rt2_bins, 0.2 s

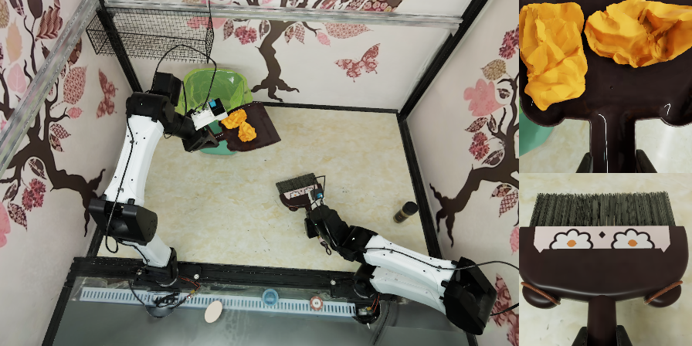R 208 -141 82, 69 26 -67, 36 -93 0, 21. L 322 174 305, 25 -58 -77, -92 -40 0, 29. Camera -177 28 983, 51 1 -86, 5 -100 2

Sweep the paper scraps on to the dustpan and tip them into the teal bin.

0 128 128 128 128 128 128 255 154 130 128 129 130 174 255
